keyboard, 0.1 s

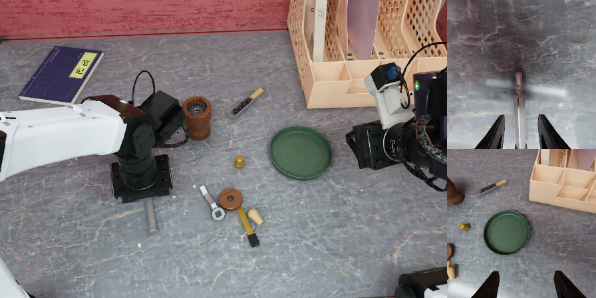R 241 540 396, -21 72 66, 95 0 30, 56. L -146 682 357, -3 100 7, 98 2 21, 36. Camera 714, 0 83 56, 100 0 0

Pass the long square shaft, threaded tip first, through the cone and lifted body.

L> f2 s1 x1
